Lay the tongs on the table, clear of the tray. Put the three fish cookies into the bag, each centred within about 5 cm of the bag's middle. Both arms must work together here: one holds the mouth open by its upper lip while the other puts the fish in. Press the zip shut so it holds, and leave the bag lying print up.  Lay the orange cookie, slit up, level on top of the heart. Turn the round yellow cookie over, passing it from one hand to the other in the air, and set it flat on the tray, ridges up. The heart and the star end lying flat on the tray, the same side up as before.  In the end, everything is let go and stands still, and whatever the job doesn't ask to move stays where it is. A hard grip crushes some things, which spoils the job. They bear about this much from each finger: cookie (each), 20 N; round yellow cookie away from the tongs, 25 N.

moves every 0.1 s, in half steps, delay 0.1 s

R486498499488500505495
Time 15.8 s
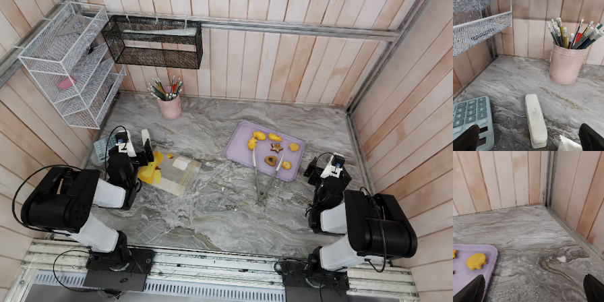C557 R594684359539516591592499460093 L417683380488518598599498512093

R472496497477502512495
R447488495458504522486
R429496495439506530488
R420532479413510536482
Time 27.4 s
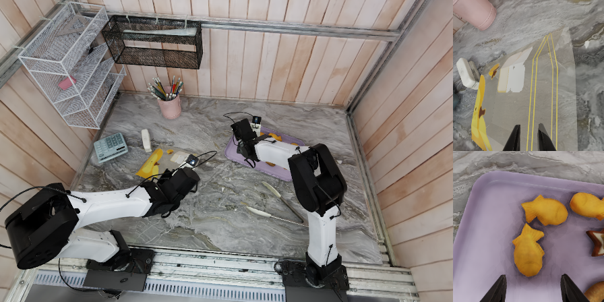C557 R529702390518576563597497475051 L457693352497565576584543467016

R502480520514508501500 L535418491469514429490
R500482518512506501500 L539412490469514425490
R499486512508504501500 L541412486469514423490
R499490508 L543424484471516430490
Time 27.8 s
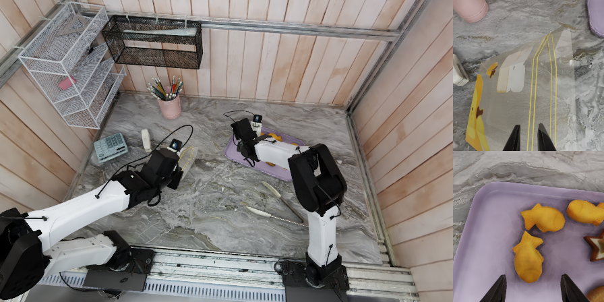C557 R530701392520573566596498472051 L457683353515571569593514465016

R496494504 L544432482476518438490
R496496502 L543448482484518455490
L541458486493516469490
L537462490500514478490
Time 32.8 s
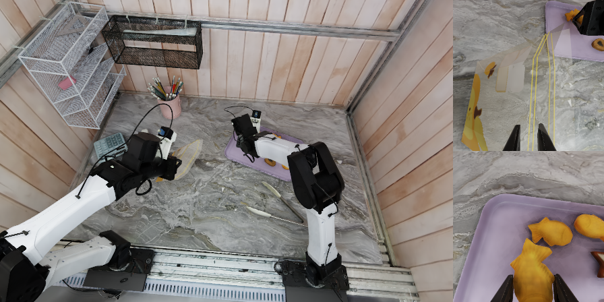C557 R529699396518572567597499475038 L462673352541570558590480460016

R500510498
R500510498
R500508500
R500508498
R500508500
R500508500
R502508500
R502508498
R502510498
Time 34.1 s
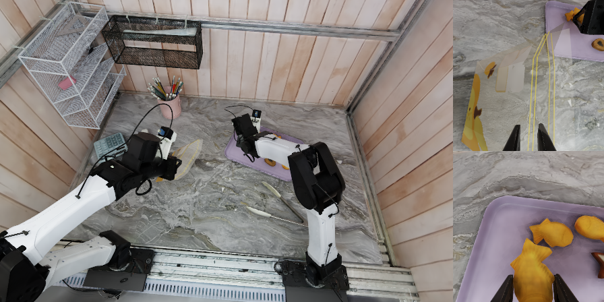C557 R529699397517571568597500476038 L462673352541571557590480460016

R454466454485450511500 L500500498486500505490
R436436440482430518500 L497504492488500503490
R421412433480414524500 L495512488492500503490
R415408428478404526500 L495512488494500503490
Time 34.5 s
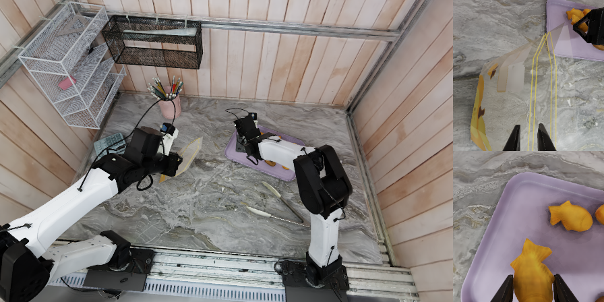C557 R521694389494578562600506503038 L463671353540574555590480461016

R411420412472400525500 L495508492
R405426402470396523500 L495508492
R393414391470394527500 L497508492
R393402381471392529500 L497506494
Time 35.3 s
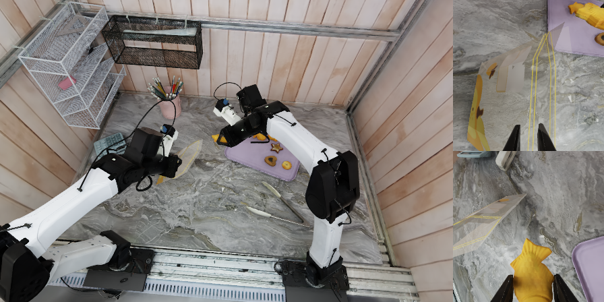C557 R493668370437577510553534578038 L462672352539575553590480461016

R424498395471454493500
R432496414479474488500
R450496434485486491500 L508506495
R463498453488490497500 L509506493496504498490
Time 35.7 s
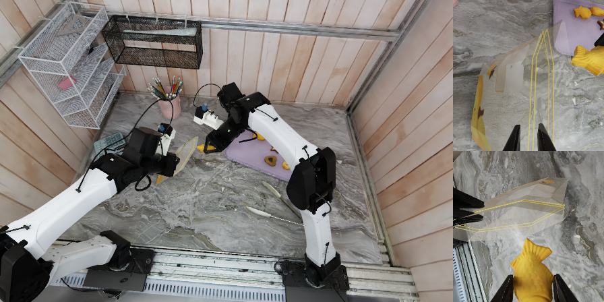C557 R484668360442581493542537583038 L460672353536575556592482464016

R479502470490496499500 L511506493496506496490
R487500485492498501500 L511506493496504496490
R487498489492498503500 L510506495496504498490
R485498489494498505500 L508504495
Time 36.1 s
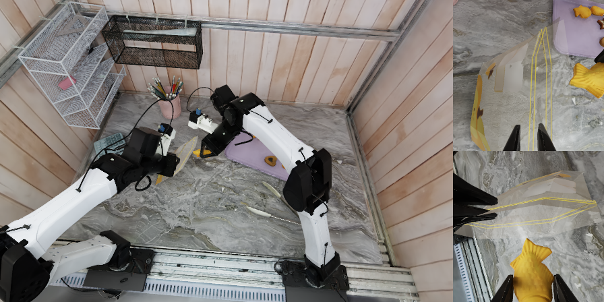C557 R483669357444582490542538582038 L461672353537575555591482464016

R485498491494498505500 L508504495
R485496491497498506500 L506502495
R485496493499496506500 L506502495
R483496494499496506500 L504502496
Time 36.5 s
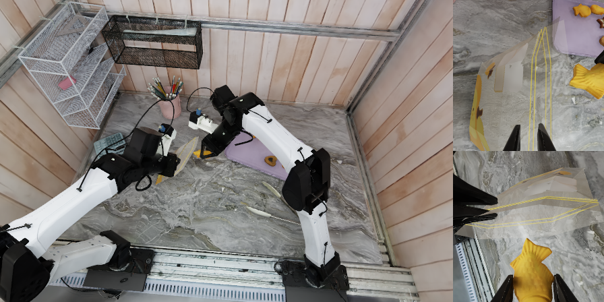C557 R483669357444582489543539581038 L461672352537575554591482463016

R485494493499496506500 L504502496
R486494495499496506500 L504500496
R487494495501496506500 L504500496
R488494497 L504500496
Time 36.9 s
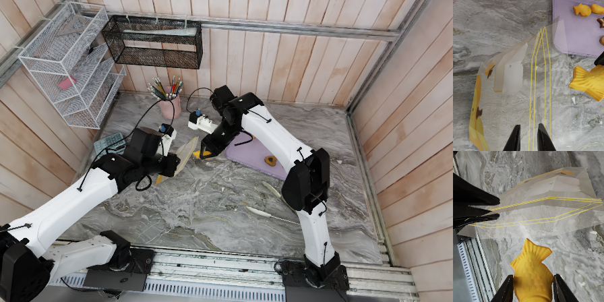C557 R483669356444582488542541581038 L461672352537575554591482463016

R490494499 L504500498
R490496499 L504500498
R492496501 L504500498
R494496503 L504498498
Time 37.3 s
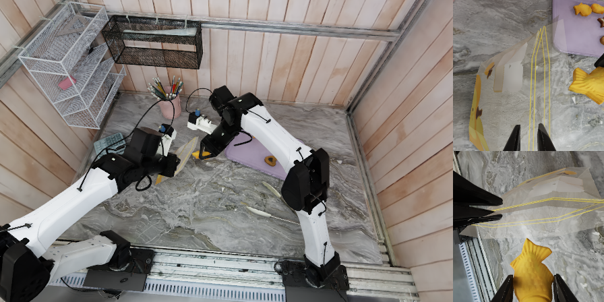C557 R482669356444582487542541581038 L461672352537576554591482463016

R494496503 L504498498
R494496503 L504498498
R499498506
R505500508 L502496502
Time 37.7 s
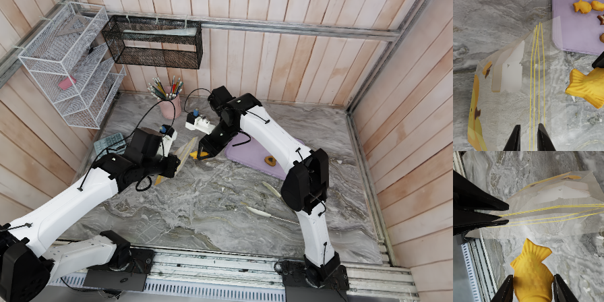C557 R481668355442580487539542582038 L461673352537576553591481463016

R507502507 L500494504
R507502507 L500494504
R509524507509504509500 L500510504509502509490
R509546505514504523500 L500524504516502523490
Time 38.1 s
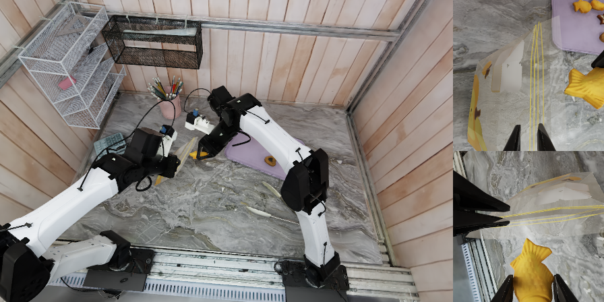C557 R480669355441580486539543582038 L461674351537577552591482463016

R509570507524506538500 L501542506526504538490
R502566522535508551500 L498542518537502549490
R492550539546510558500 L491536533547498548490
R485534552552512559500 L486528543553496547490
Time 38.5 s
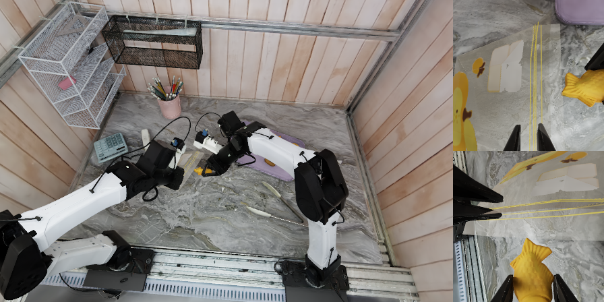C557 R484690348429570487532547582038 L463686346525582551589501455016

R481514558551512555500 L482520548552492541490
R483502560551512551500 L480514548552490537490
R485474558542512538500 L480494546543488526490
R487464551531510527500 L482482540534490515490
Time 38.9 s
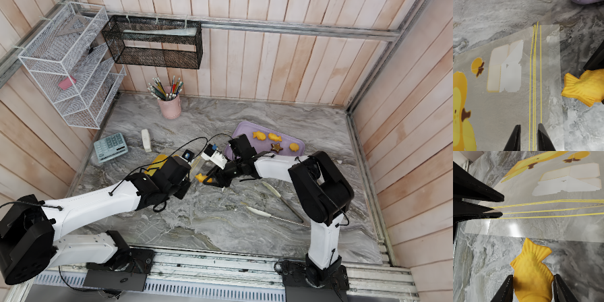C557 R482699349416554499524540588038 L463694347511577563586524455016

R492460547522510516500 L485472536527490508490
R500468538515508509500 L491476529520494504490
R503476530511508505500 L494482521516496502490
R502480526508508503500 L494486517514496503490
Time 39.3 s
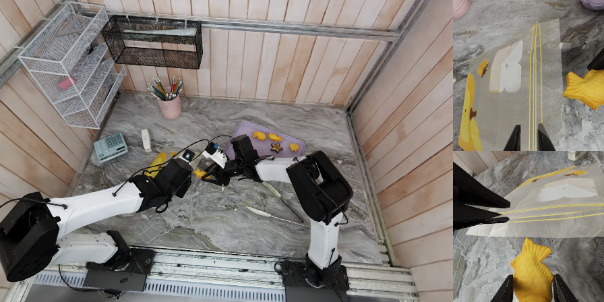C557 R481696352412548503523535591038 L462692350508573568586530459016

R504484522506508501500 L495488514510496503490
R504488518504506500500 L495492509506498503490
R505492514502506498500 L496494504
R505494512502506498500 L496498502
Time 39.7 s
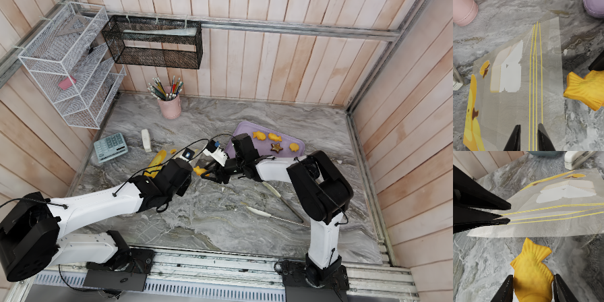C557 R481695354412546505523534591038 L461691352507570571586532460016

R505494510 L496498502
R505496510 L496498500
R505496508
R503496506
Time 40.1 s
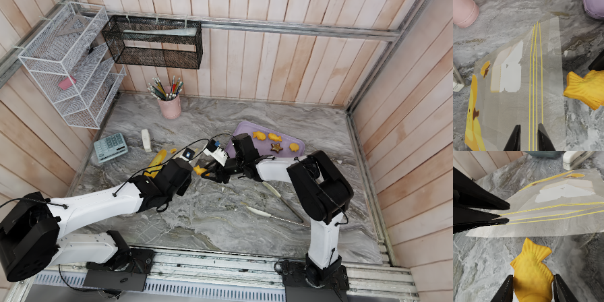C557 R481695354412547506524534591038 L461690352507569572586532461016

R502496504
R502496502 L496502498
L496502498
L496502498
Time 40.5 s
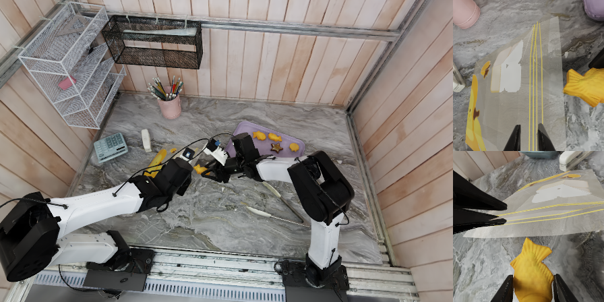C557 R481694355412547508525533591038 L461690352507569572586532461016

L496502498
L496502498
L496502498
R514500501 L498514498503498510490
R529500505 L502524496510498519490
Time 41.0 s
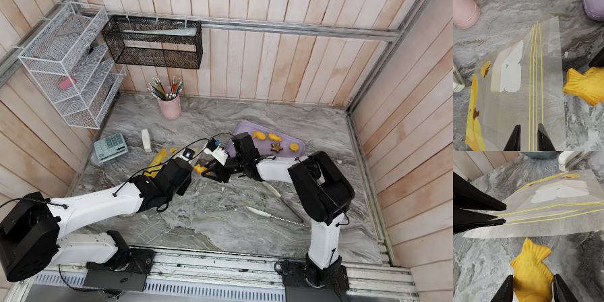C557 R481694355412548508526533591038 L461690352507569572586533461015

R541500506 L504544496517498535490
R547502506 L504558496522498546490
R530502497500494502500 L500558496522498546490
R514514483496490500500 L487532513532492539490
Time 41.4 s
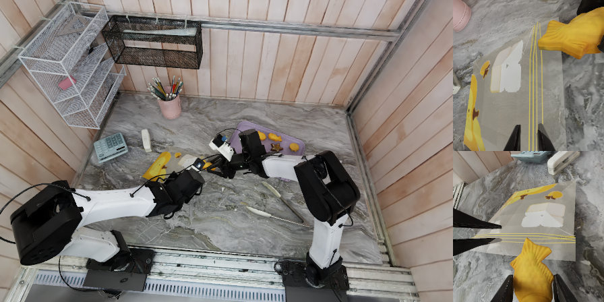C557 R488691360412546512529531591038 L466701347499568573574550455015

R506526473492490497500 L480498526532486523514
R503530472492490497500 L476482526527484512500
R503532472490492497500 L476476524523486506517
R503532472489492495500 L478478520518486504506
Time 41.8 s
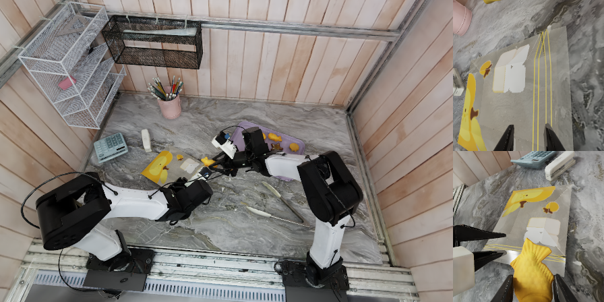C557 R488690360412545512528530591038 L466703349493563578570559459031

R506532473489492495500 L480482518516488504500
R506532477489494495500 L479484516514488505500
R504528482492496497500 L481486514512490503500
R503524488492500497500 L485492507508492503500
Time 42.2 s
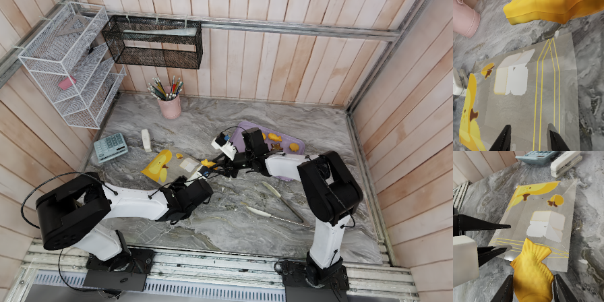C557 R488691358411546509525531592038 L465702350491560580571560463034

R503522492494500497500 L488496505506494503500
R500514498 L490500503
R500508500 L494502501
L498502500
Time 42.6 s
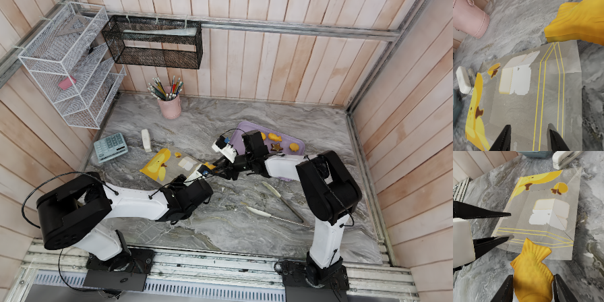C557 R489694357412547507525534591038 L464701351488556582570563467034

L500502500
hold
hold
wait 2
L506502501500510502500
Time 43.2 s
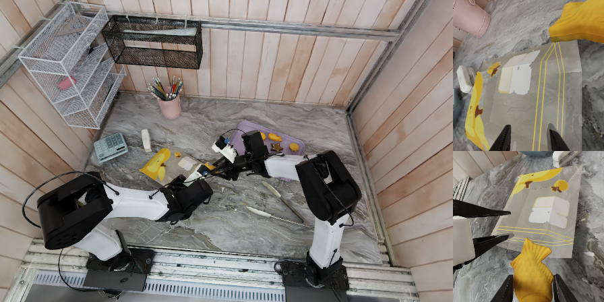C557 R489694357412547507525534591038 L464701351488556582570563467034

L512506503503518506500
L518508504503526510500
L527506508505532512500
L527500508503526508485
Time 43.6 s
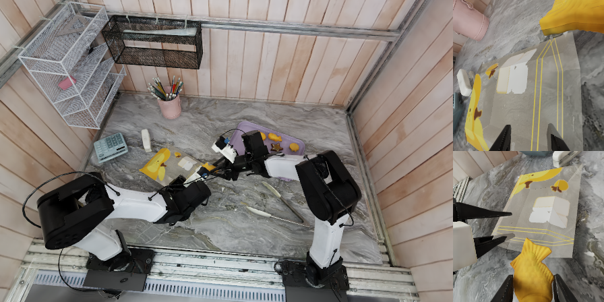C557 R489694357412547507525534591038 L464702351491554584565566464034

L523496506502518504485
L516494504500512500480
L512496503500510500487
L510498501498508500491
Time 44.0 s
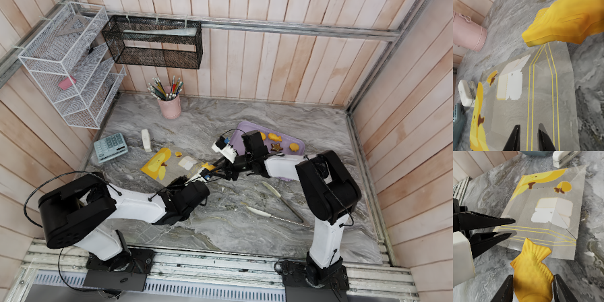C557 R489694357412547507525534591038 L465702352494553585562568461016

L510498501498508498491
L510498499498506498492
L510498499498506498490
L506486499491506485490
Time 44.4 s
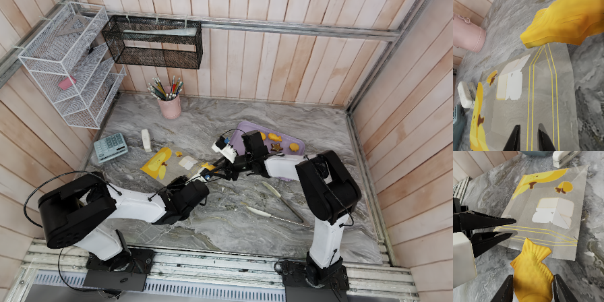C557 R489694357412547507525534591038 L465702352495554584561568460016

L504472502483504471490
R491498495502510500500 L500458502474502458490
R485498487502518500500 L500456498467502449490
R482498480504524500500 L507458493465504453490
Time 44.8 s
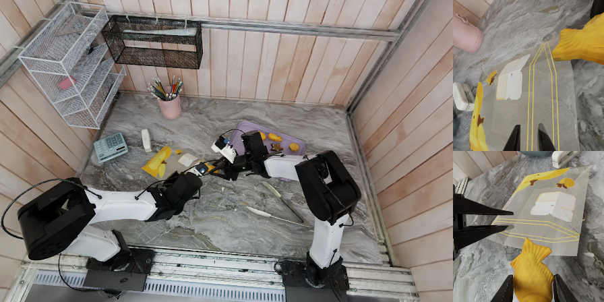C557 R487695356413548508527534590038 L464696354505560580572553456016

R484488481504530500500 L513460491466506457490
R490472501508526503500 L519478486475506472490
R497466514511520505500 L515492487482506484490
R504472520509514505500 L513502487487504491490
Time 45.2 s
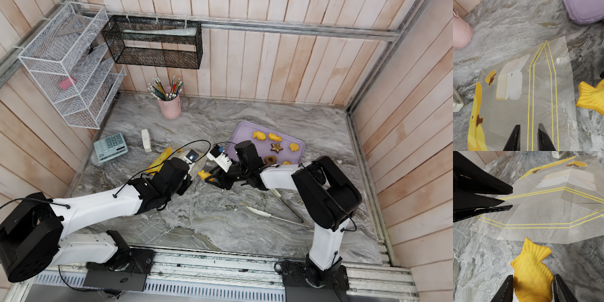C557 R485697351415550515535534588038 L464691354516566573579537450016

R507480513506510503500 L509496493493502493490
R507482507504508504500 L506492497495498494490
R507484505504506504500 L506488501497498494490
R505484506504504504500 L504488504
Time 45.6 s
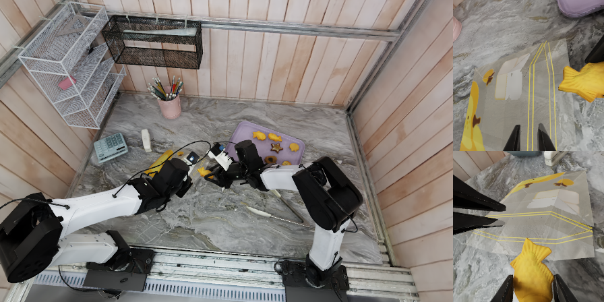C557 R485696353415549519538532587038 L465692352518569570578533447016

R503486506 L504488504
R502494504 L502492502
L502496502
hold
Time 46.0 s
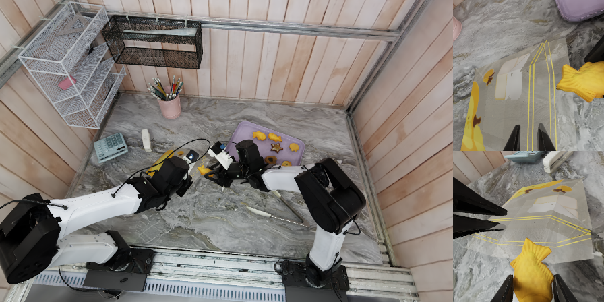C557 R485694353415548521538531587038 L465691352518569570579532448016

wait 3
R486506505
R471512511502500500500
R456516518502502496500 L500494500500500496490
R444522523499502494500 L500488500495500494490
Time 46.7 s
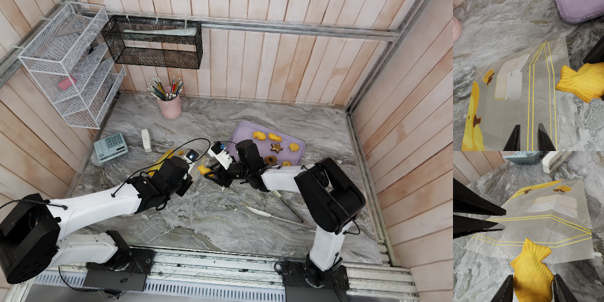C557 R484694354415548521539531587038 L465691352519569570579531448016

R447512517491504485500 L500472500489500485490
R459502512484506475500 L502460500482500476490
R474488502475506466500 L504448496475500466490
R487484493468506459500 L505446489468502463490
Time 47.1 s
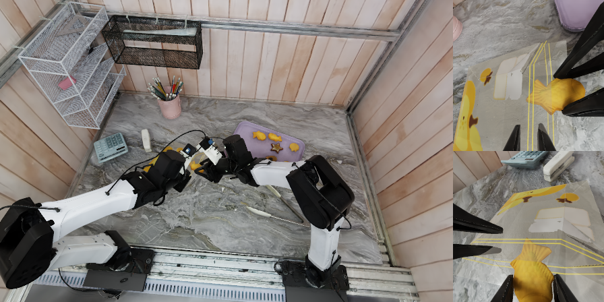C557 R474689358418552522542529586038 L465684354524570567583520448016

R500488482461506453500 L506452483464504459490
R510492473459504450500 L510458479462506457490
R513502467459502450500 L514466475462508459490
R513510465459500452500 L517470472462508461490
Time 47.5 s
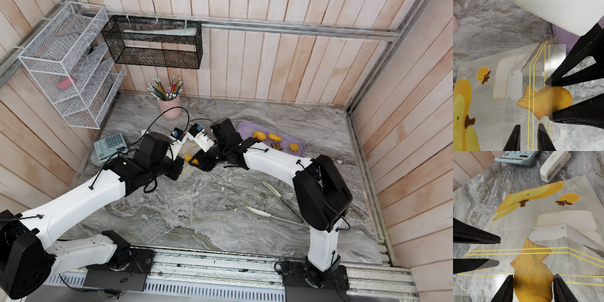C557 R472679359428567518549531581038 L463674356536572559587497450016

R515530464466500461500 L519488470471510473490
R515542466473498470500 L521498472480510482490
R515550470480500478514 L520506476487510489490
R510544481484500483500 L515502485491508493490
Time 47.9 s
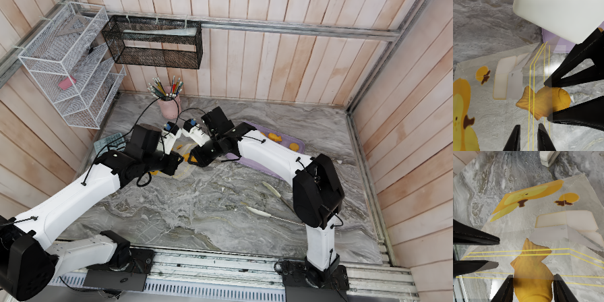C557 R473678357436576512552532579040 L464672354544574551585483451016

R507538487489500487508 L511500491496506496490
R505536491489500489500 L512498495
R519518490489500489500 L508496499
R535498489489500487500 L506494503
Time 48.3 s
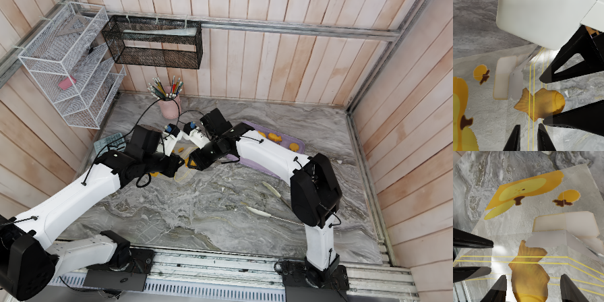C557 R473680356438578509553533578051 L464674352546575547584480450016

R553474487487498487500 L505492506
R565460486487498487500 L503490508
R588450494494494499500 L501492508
R602442498501490510500 L499496506
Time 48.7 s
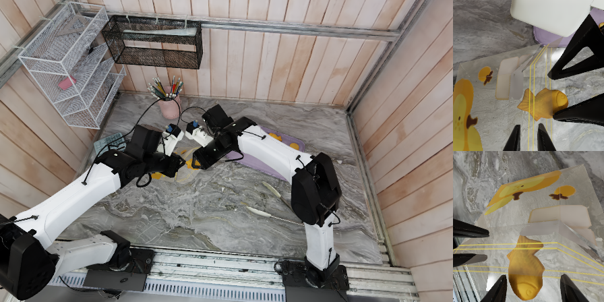C557 R478678355443582504555535575051 L465673352547575546583479449016

R623450525509488511500 L496502502
R625456551517484512500 L496508498
R609486574523480506500 L496508496
R596510585524478500500 L496508496
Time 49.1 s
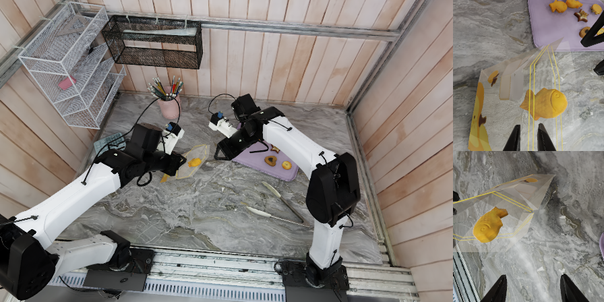C557 R499675362442582506556534575051 L466672353548573548583479448016

R586526600526478494500 L496508496
R584542607525478490500 L498508496
R588548606523480486500 L498508496
R595544610525482484500 L498508496
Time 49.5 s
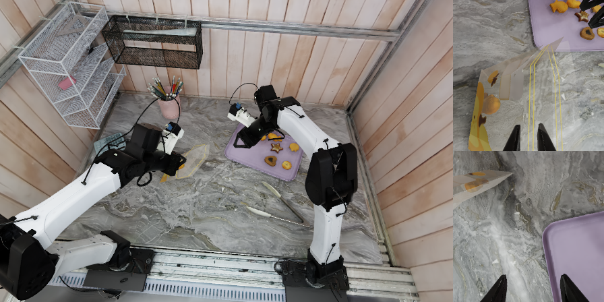C557 R516682381447584511553523581051 L466672353548574548583480448016

R601542615527484483500 L498508496
R601542613526486481500 L499508494
R587550596523486484500 L498508496
R574556581519486484500 L498508496
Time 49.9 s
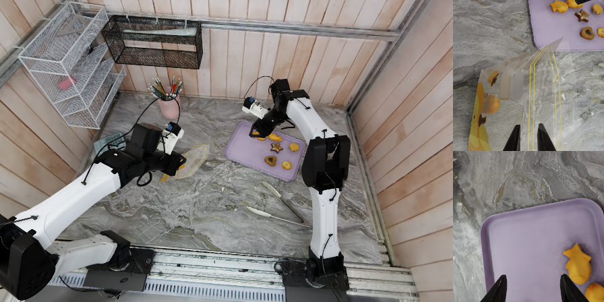C557 R533690401454586520553509584051 L466672353548574548583480448016

R547558548513486489500 L498506496
R527558526509488493500 L500506496
R507534509506490497500 L498506496
R501514508508492501500 L498506496
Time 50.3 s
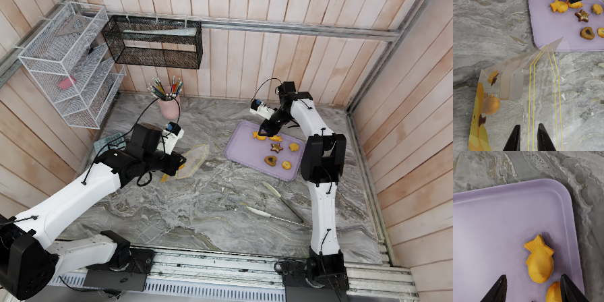C557 R539699406458588520551504586051 L466672353548574548583480448016

R499504508506494501500 L498506496
R501502506506496503500 L500506496
R500500504504496504500 L500504496
R500500504504496502500 L500504498
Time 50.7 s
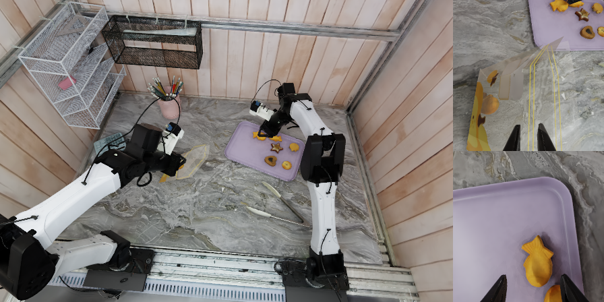C557 R539700407458588521550503587051 L466672353548574548583480448016

R498496504504496502500
R496496502
R498496502
R496498498
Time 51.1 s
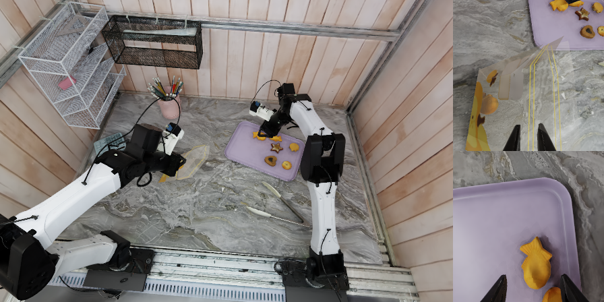C557 R539700408458588522548501587051 L466672353548574547583480448016

R498498498
R498498498
R498494500
R498494498
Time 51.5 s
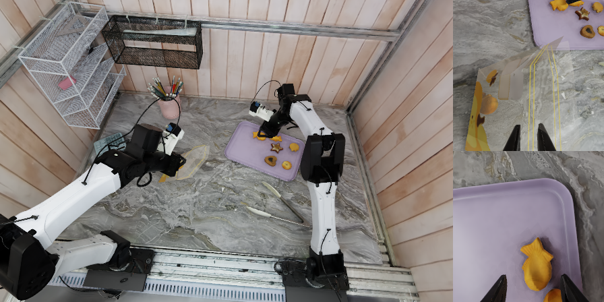C557 R539701407457588522548502588051 L466672353548574547583480448016

R500496500
R502512502
R505530506
R503542506
R501552508
R499556508
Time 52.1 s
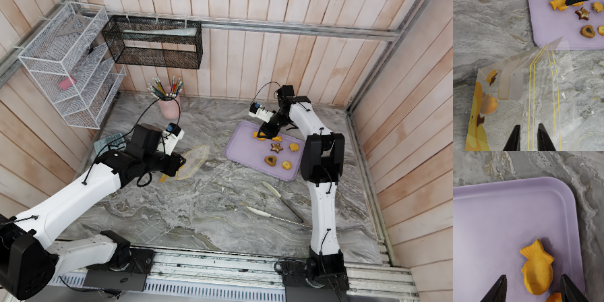C557 R539703407457587522548502588051 L466672353548574547583480448016

R497562508
R499550506498500500495
R498534504498500500495
R500522502498500500495
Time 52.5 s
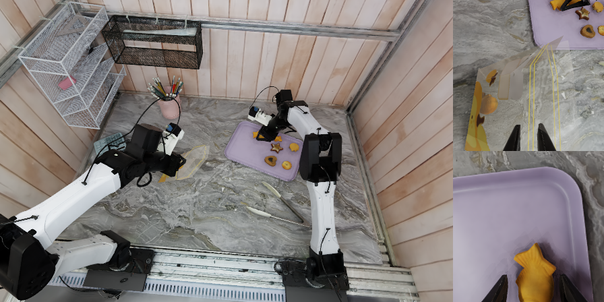C557 R539709408457587522548501588048 L466672353548574547583480448016

R500518502498500500495
R500518500498500500495
R500518500498500500495
R500516500498500500495
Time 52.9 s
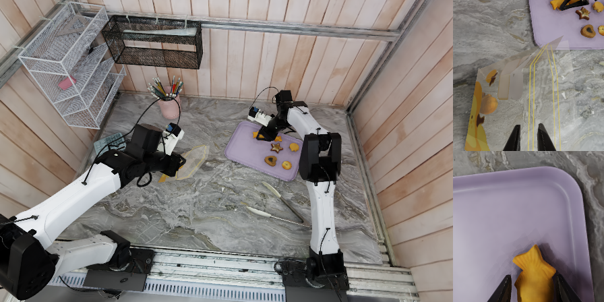C557 R539709409456587522548501588041 L466672353547574547583480448016

R500512498498500500495
R500506498498500500495
R500506498498500500495
R500506498498500498495
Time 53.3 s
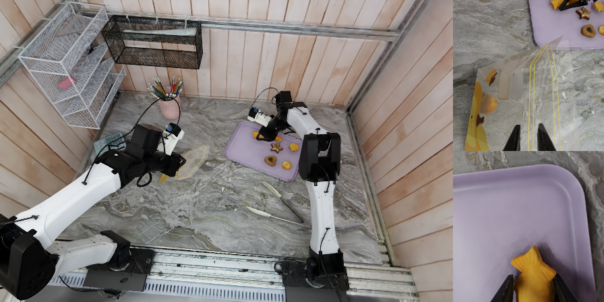C557 R538710409456587522548502588038 L466673353547574547583480449016

R500506498498500498508
R502484500
R504462500
R504440500
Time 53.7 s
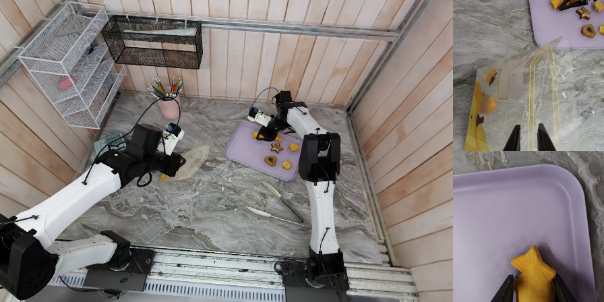C557 R538710409456587521548503588038 L466673353547574547583480449016

R502420498
R502432496
R503456492
R505478487
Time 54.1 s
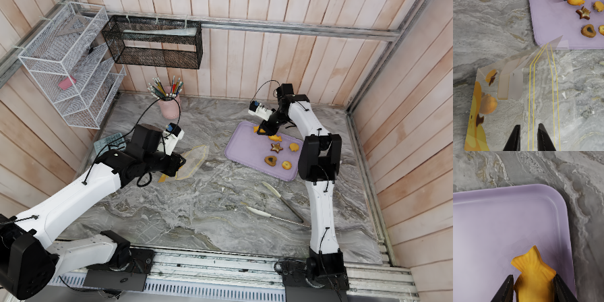C557 R538703410456587522548502588038 L466673353547574547583480449016

R503478492
R502476498
R502476500
R504476502
